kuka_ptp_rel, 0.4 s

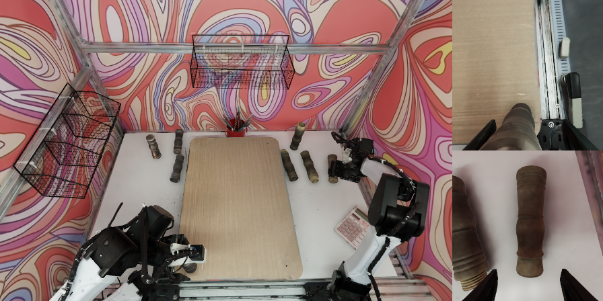R joints -18 110 75 -29 -6 -2, 430 -425 65, 44 -3 -90, -24 -97 -9, 67. L joints -39 39 50 -77 26 48, 56 160 193, -2 -57 -82, -100 4 -1, 67. Camera -112 61 894, 63 -2 -78, -2 -100 1

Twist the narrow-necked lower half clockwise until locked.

R: GRIP(66.0)
L: PTP_REL {A1 -18.74, A2 -3.83, A3 -1.07, A4 4.22, A5 -18.65, A6 -29.74}
L: GRIP(68.2)
